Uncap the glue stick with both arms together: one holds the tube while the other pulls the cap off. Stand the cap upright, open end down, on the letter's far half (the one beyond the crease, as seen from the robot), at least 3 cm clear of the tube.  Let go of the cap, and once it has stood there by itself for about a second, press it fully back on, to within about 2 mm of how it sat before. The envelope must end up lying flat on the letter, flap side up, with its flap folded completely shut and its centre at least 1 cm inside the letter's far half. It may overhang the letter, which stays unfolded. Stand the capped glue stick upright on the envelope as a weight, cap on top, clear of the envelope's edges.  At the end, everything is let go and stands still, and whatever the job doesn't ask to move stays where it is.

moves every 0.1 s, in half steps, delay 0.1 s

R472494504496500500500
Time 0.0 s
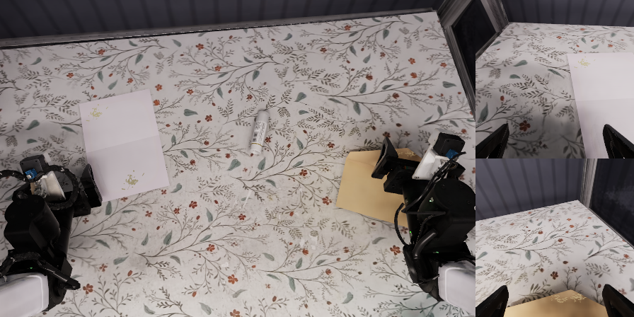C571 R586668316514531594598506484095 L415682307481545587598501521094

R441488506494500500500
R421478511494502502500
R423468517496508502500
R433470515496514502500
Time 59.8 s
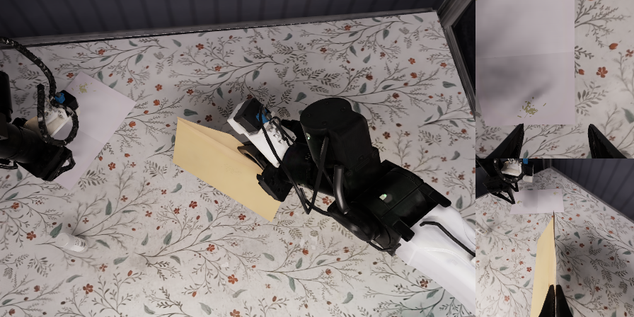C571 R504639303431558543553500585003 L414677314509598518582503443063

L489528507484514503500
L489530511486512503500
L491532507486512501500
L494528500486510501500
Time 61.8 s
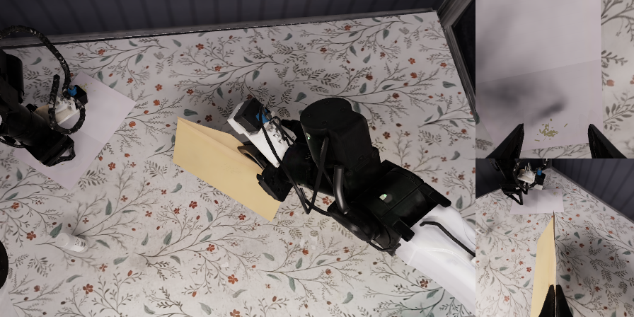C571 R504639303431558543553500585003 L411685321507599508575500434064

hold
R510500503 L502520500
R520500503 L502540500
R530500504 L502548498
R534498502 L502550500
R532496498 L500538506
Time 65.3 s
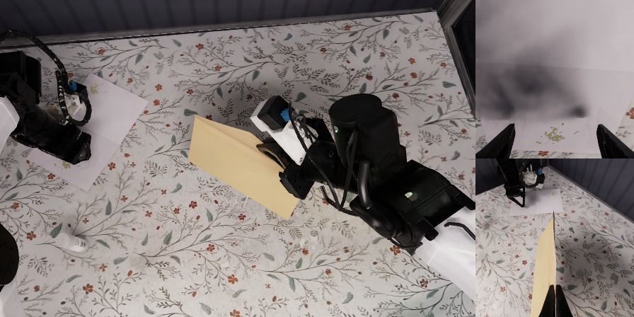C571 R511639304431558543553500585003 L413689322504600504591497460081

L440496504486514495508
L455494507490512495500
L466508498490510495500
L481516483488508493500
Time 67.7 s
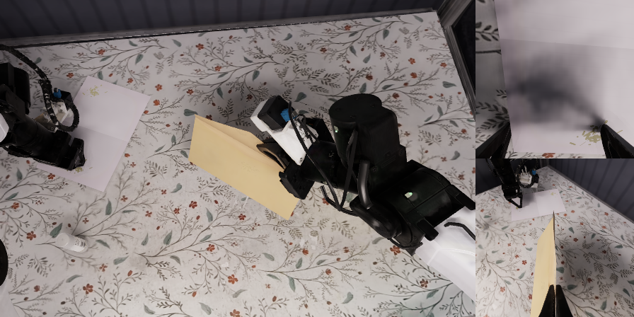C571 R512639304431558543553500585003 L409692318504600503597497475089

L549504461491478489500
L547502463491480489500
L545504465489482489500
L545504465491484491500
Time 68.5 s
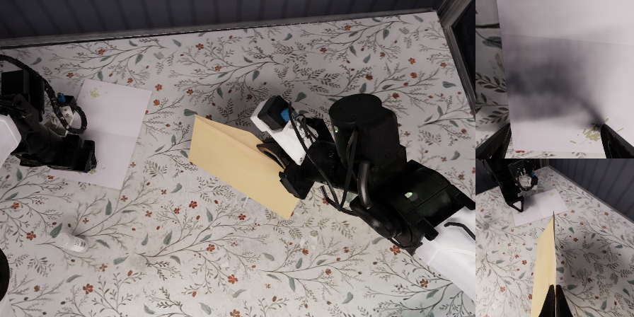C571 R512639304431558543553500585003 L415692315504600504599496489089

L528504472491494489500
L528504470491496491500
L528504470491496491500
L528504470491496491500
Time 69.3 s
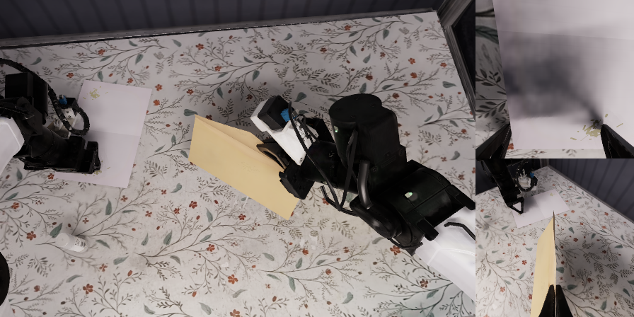C571 R512639304431558543553500585003 L417692313506600504600494492089

L513504483492500495500
L511504485492500495500
L509506485492500495500
L509506485492500495500
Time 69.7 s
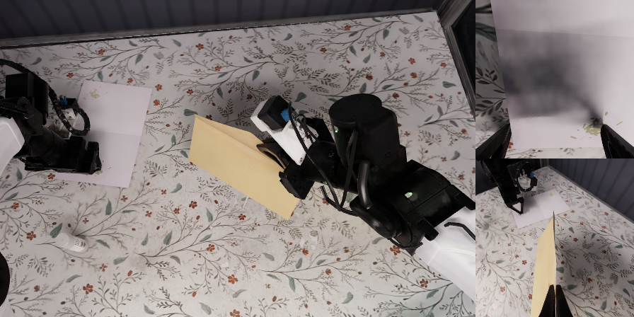C571 R512639304431558543553500585003 L418692313507600503600493492089

L509504487494500498500
L507506488494500498500
L503506490
L501506492
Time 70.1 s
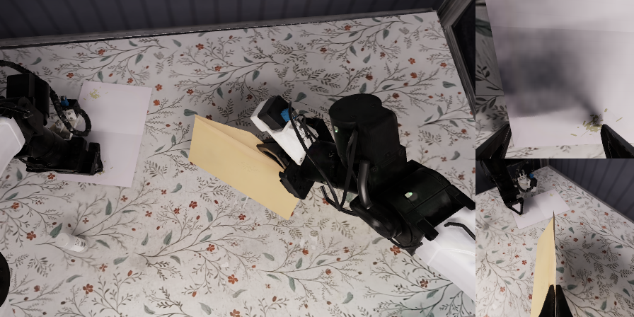C571 R512639304431558543553500585003 L419692312508600502599492493089

L498506494
L500506494
L498506494
L498506494
L498506494
L498506494
L498506494
L498506496
L498506496
L509506493498498500500
L517506489498494500500
L523506486498490500500
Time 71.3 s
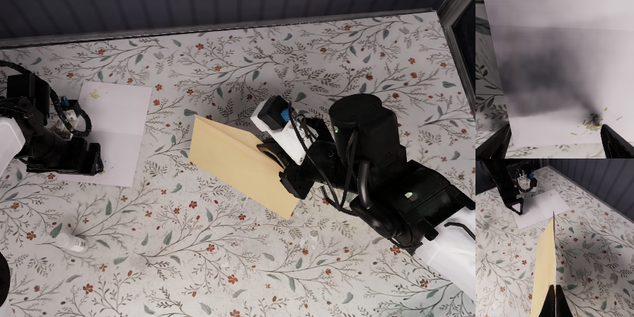C571 R512639304431558543553500585003 L419692312508600502599492493089

L527506488498486500500
L526504494500484500500
L526504498500482500500
L528504500502480498500
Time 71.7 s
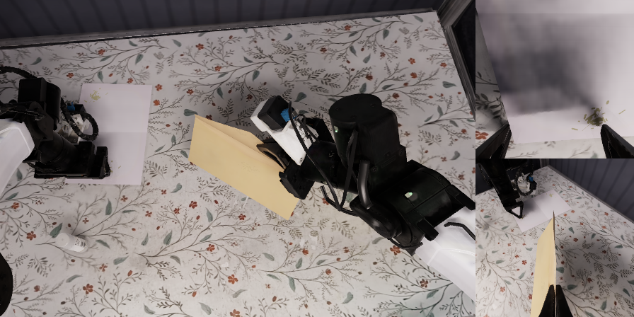C571 R512639304431558543553500585003 L423692309508600500600492498089

L530504502504480498500
L530504504504478498500
L532504508504478498500
L529504510504478498500
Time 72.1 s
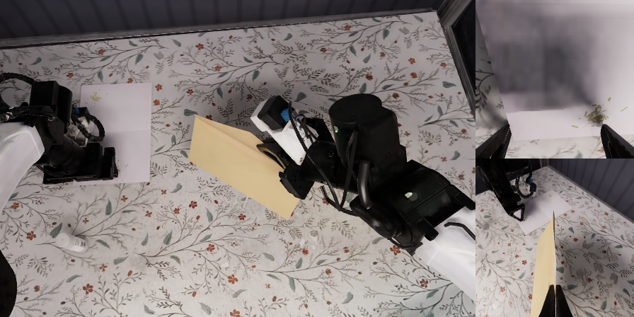C571 R512639304431558543553500585003 L427692308507600499600493506089

L531502510506480496500
L533502510506480496500
L537502513506480496500
L537502517508480497500
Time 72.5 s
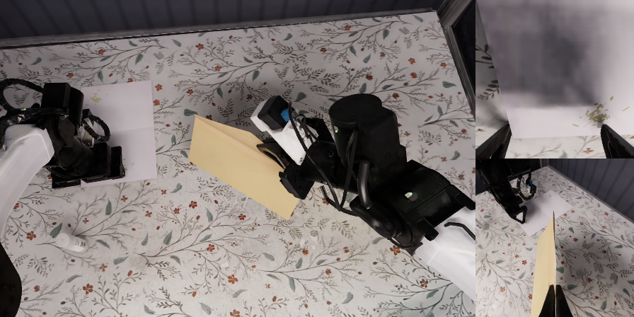C571 R512639304431558543553500585003 L431692307507600499598494516089

L537502519508480497500
L527502520508486497500
L519502521510490495500
L507486521510494495500
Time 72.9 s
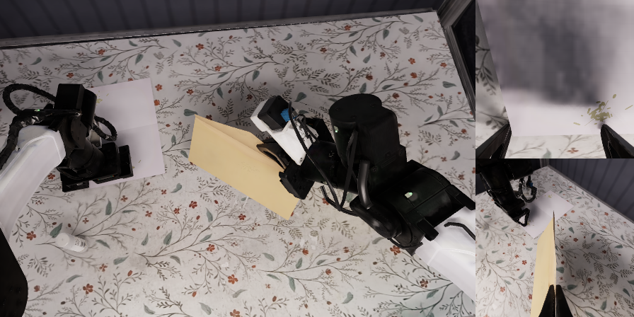C571 R512639304431558543553500585003 L435692306506600499597494524089

L499472520510496497500
L503468544514498501500
L505466571520498505500
L505468601529498512494
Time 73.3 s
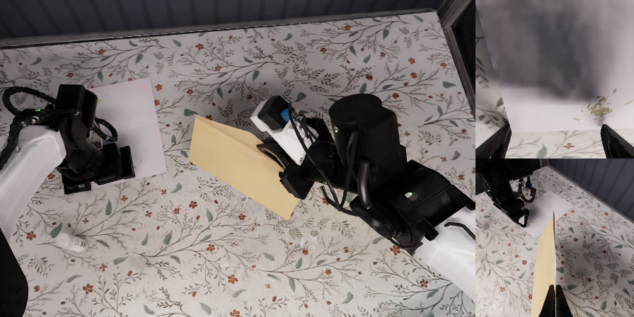C571 R512639304431558543553500585003 L437691305508600496596493526089

L502472616535498516494
L494476610535498518500
L484476593531498518500
L478474589531496518500
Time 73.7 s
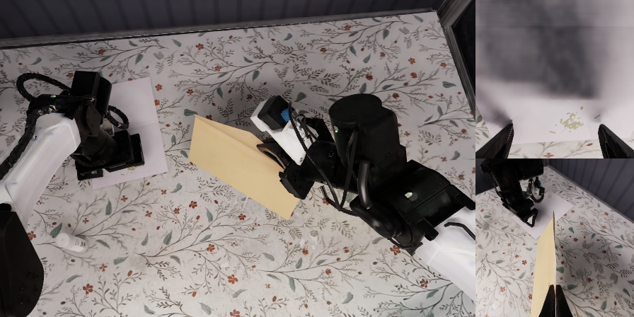C571 R512639304431558543553500585003 L442691312508600499597493525084

L476472589533496518500
L478472589533498518500
L480472587533498516500
L480470587533498516500
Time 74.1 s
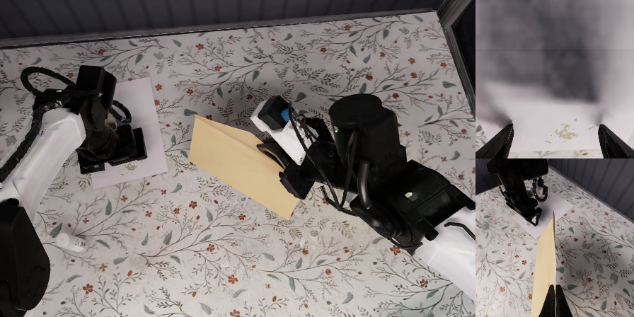C571 R512639304431558543553500585003 L442692316505600502597495525084

L480470587531498516500
L480472587531498516500
L478472585531498516500
L477470575531498516500
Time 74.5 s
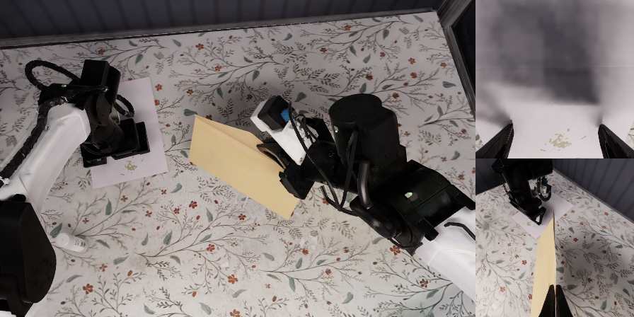C571 R512639304431558543553500585003 L443692319504600504597496525084

L477470569529498514500
L477470569529498514500
L477470569529498512500
L477470569529498512500
L477470569529498512500
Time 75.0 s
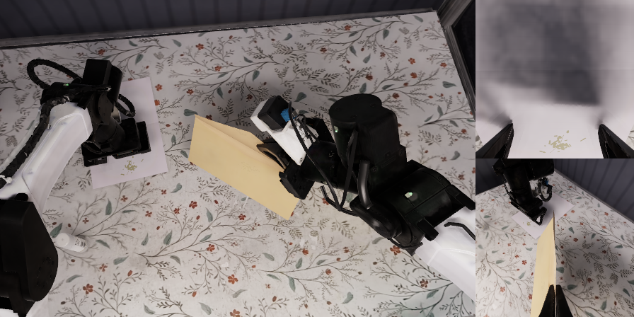C571 R512639304431558543553500585003 L442692320502600504597497525084

L478472561527498512500
L481480547521498509500
L486488529514498507500
L491492517508500503500
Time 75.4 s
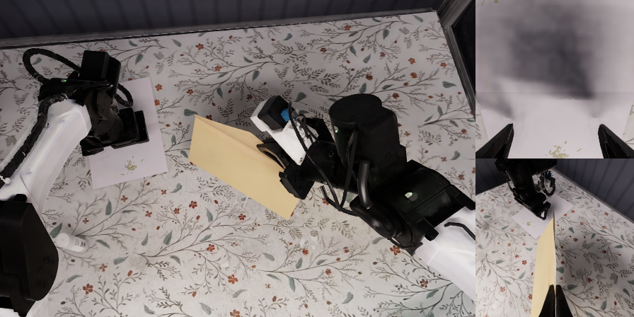C571 R512639304431558543553500585003 L441689326498599513597498525084

L495494510
L500496504
hold
hold
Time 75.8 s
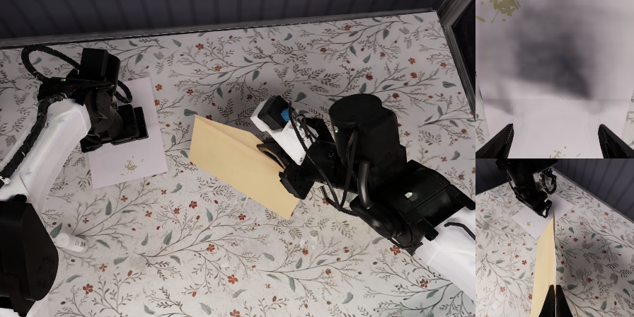C571 R512639304431558543553500585003 L440688328497599516597499525084

hold
L500500496
hold
L500512496
L500524496
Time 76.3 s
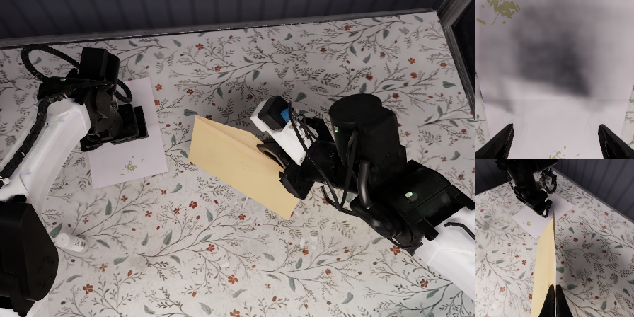C571 R512639304431558543553500585003 L440688328497599517597499525084

L500530496
L500536494
L501538490
L501538490
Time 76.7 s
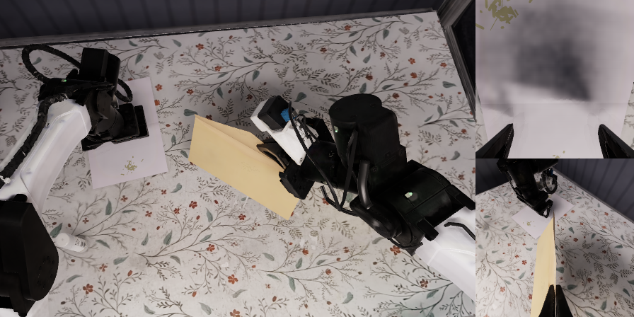C571 R512639304431558543553500585003 L440689330497598518597498525084

L501534482
L502528472
L502524466
L502514464
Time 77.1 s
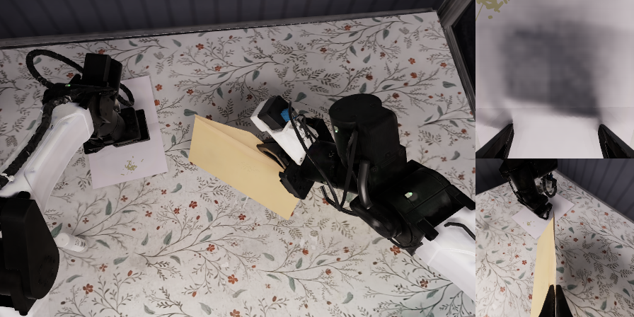C571 R512639304431558543553500585003 L440692329497598518597498525084

L503514456494498500500
L501514450492498499500
L501514452490498499500
L502516448488498501500
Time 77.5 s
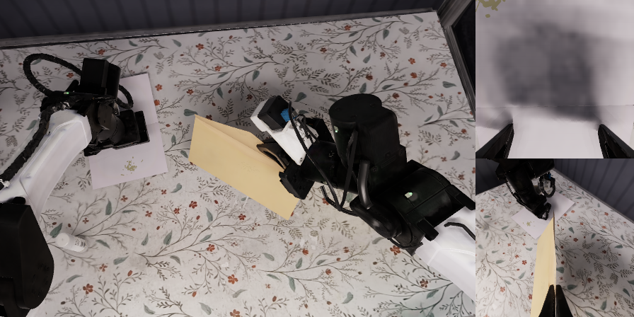C571 R512639304431558543553500585003 L440692328497597522597497524084

L502516446486498501500
L502516444486498501500
L504516440484498499500
L504516440484498499500
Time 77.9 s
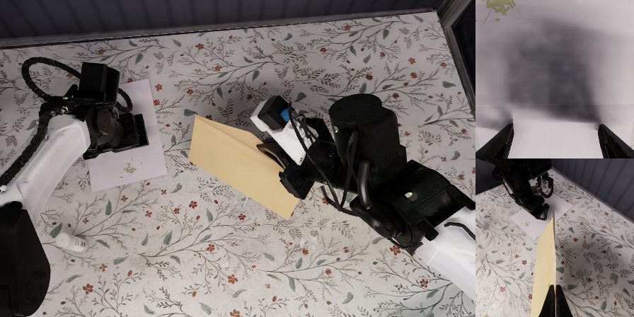C571 R512639304431558543553500585003 L440692327497597523597497524084

L506516440484498499500
L506516444484498499500
L507516450486498499500
L507516454486498499500
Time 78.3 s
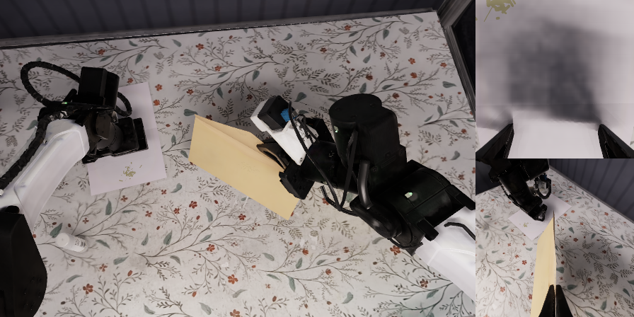C571 R512639304431558543553500585003 L440692325497597523597498524084

L507516454486498499500
L507514454484498499500
L507514454484498499500
L507514458486498497500
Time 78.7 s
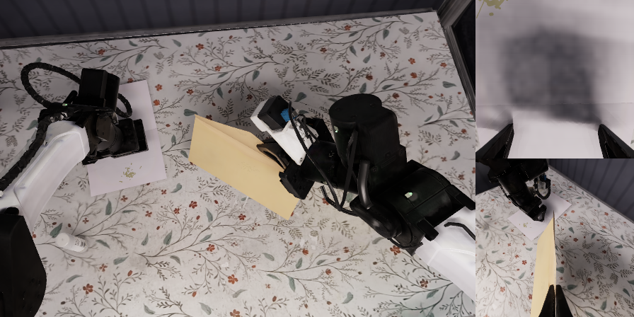C571 R512639304431558543553500585003 L440692324496597523597498524084

L504514464486498497500
L502514474488498497500
L503512482490498497500
L503512486492498497500
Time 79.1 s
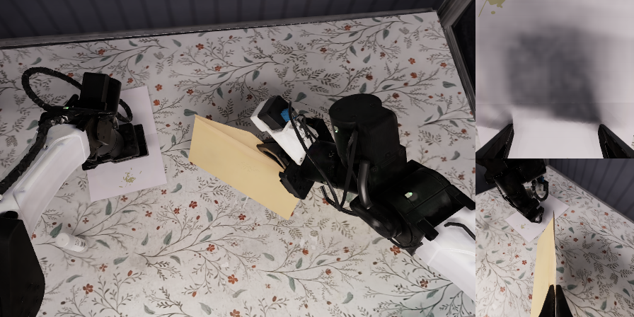C571 R512639304431558543553500585003 L440692321496598520597499525084

L503512488494500498500
L503510488494500498500
L503510490
L503510492
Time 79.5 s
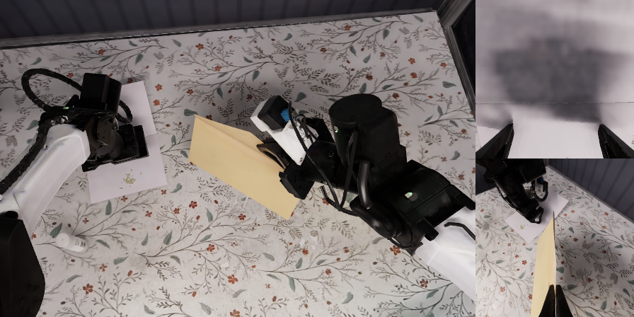C571 R512639304431558543553500585003 L440692320496598519597499526084

L500510494
L500508496
L500508496
L500508498
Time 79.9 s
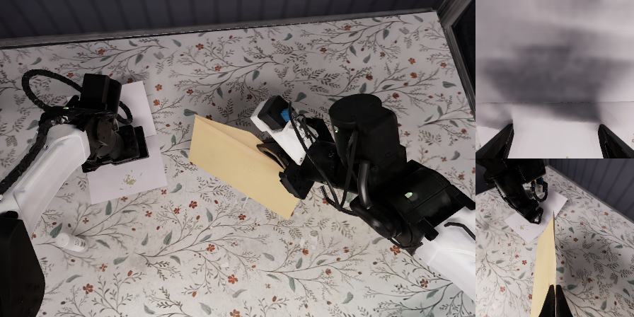C571 R512639304431558543553500585003 L440692320496598518597499526084

L500508498
L500506498
L500506498
L500506498
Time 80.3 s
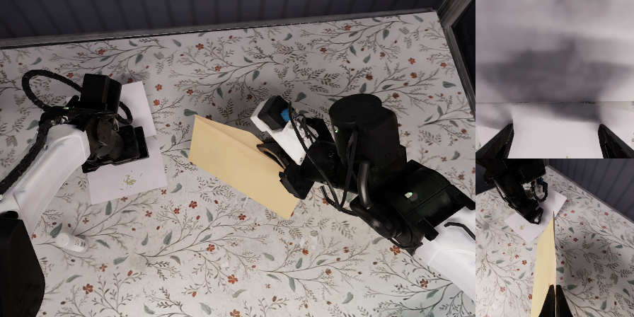C571 R512639304431558543553500585003 L440692319496598518597499526084

L500506498
L500506498
L500506500
L500506498
L500500498
L500494498
L500484498
L500474498
L500460500
L500446502
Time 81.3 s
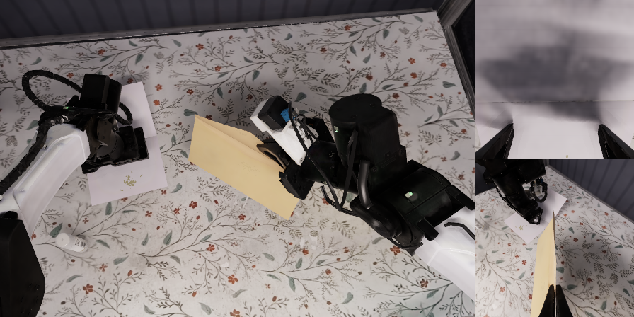C571 R512639304431558543553500585003 L440692318497599516597499526084

L497430510
L496412526514500503500
L495412548524500504500
L494418564532500504500
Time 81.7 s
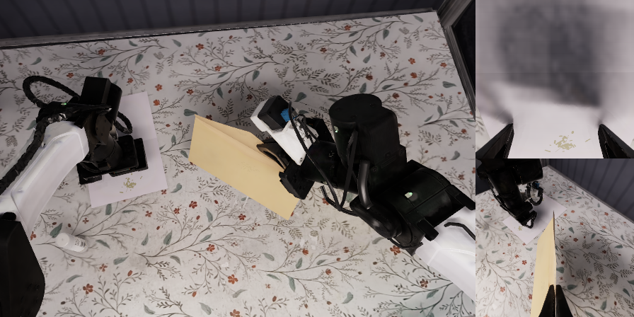C571 R512639304431558543553500585003 L441691310499600502597501526084

L495426570536502504500
L495430572538502505500
L495430576540502505500
L495434572538502505500
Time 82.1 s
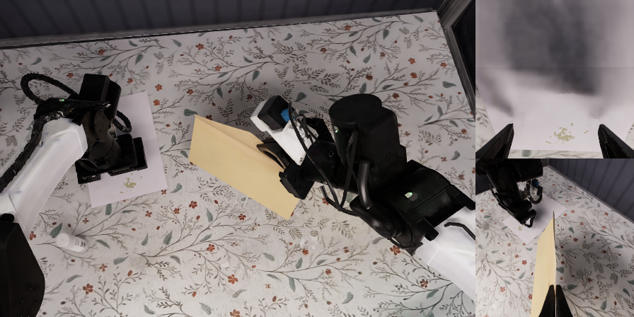C571 R512639304431558543553500585003 L441689310499600501596501526084

L494448558530502504500
L493470540520500505500
L495496520508500505500
L496508506
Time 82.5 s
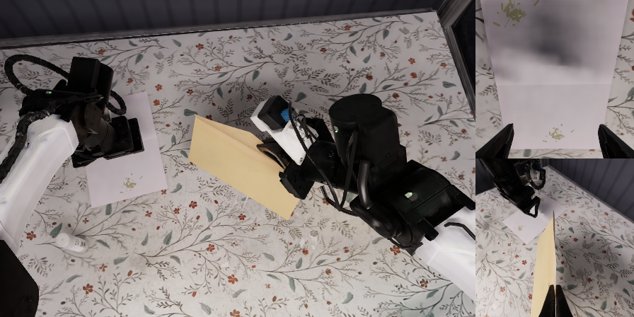C571 R512639304431558543553500585003 L441680318498599516596498526084

L500510502
L500510500
L502510498
L502510498
L502510498
L502510498
L502508498
L500508498
L500508498
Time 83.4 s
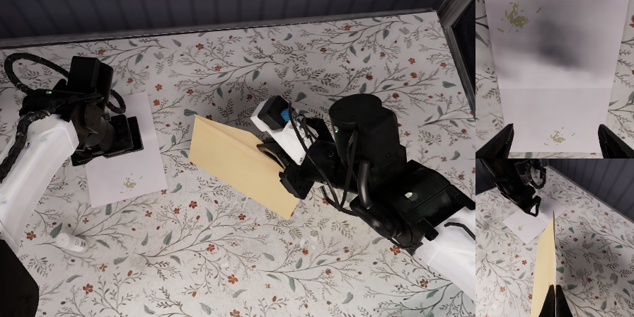C571 R512639304431558543553500585003 L440680319496599517596499526084

L500506498
hold
hold
hold
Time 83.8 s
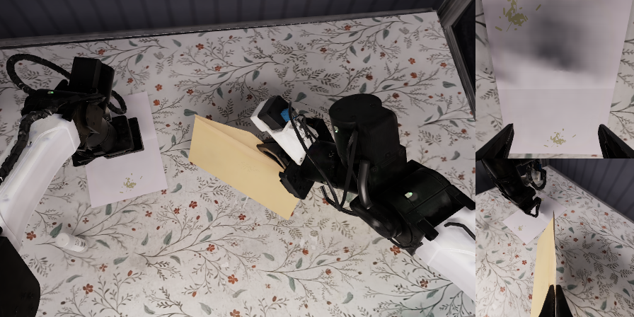C571 R512639304431558543553500585003 L440681318496599516596499526084

hold
L493478479504500500500
L487456459508500501500
L480438440510500501500
L483434455512500501500
L481424459518498501500
L475432448514498503500
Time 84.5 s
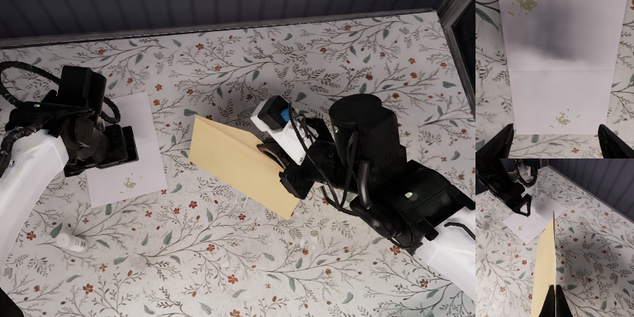C571 R512639304431558543553500585003 L440676312497598517597499525084

L469436430512498505500
L473446450510498505500
R474500506 L468456442512498505490
R449502513502500502498 L465470429512496505490
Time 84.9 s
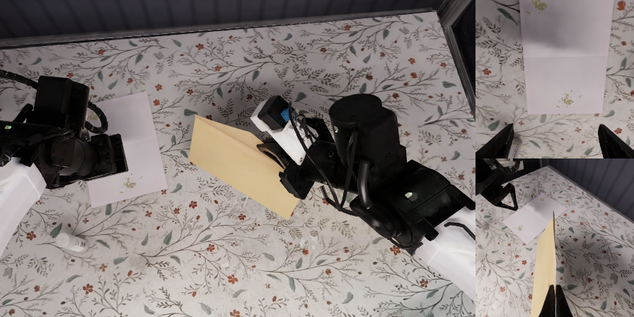C571 R512639304431558544553500585003 L438666305496597525597497524082

R426502521 L460476411510496507494
R414504526 L458474413516496505490
R416502532502504504498 L459482421520496505490
R417498534504506506498 L458498417518496505494
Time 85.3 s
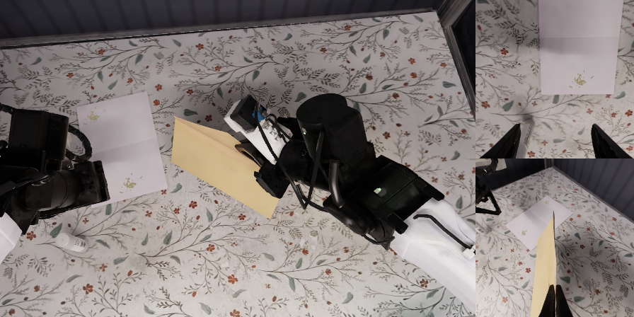C571 R503640304430558542551500586003 L434663293495596527597498525070

R444494528504506506498 L470502446514498505500
R442494528504506506498 L469502450516498505490
R436496528502506504498 L470504446516498505490
R418496530504504506498 L463510425516498505494
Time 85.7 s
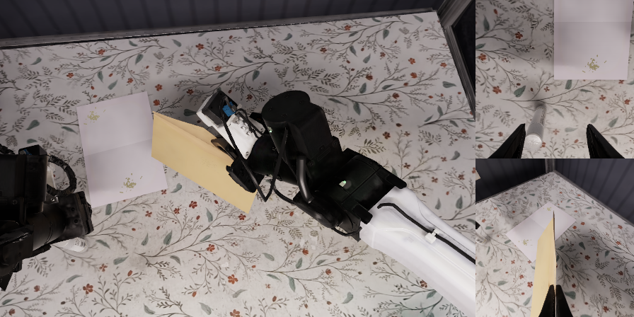C571 R492640307430556543552500585003 L429663280493594533597498526058

R436502524502504504498 L470502446514498505500
R436506524502506504498 L482498477512498505500
R428502527502506504498 L490502497506500502500
R418498530504504506498 L492508499
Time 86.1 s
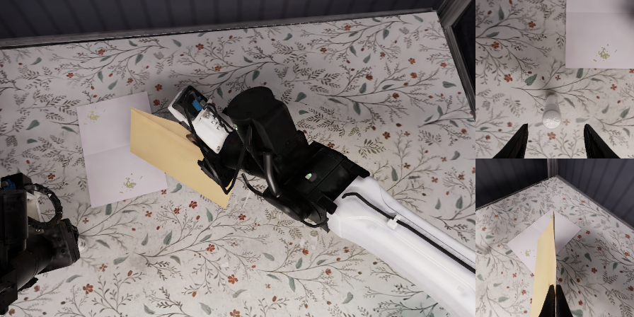C571 R482641309429555543552500585003 L426663272492592538597498526055

R412504528502504504498 L494508500
R412508528502504504498 L494508500
R418508528502506504498 L494506498
R420518529 L494500500
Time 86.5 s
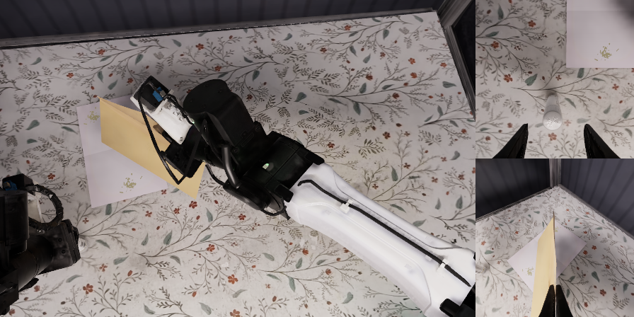C571 R469640313427552544552500586003 L426664272492592537597498526055

R422526531498506500498 L496496502
R427534535496506498498 L500494502
R437544536494504494498 L500496500
R450550531493504491498
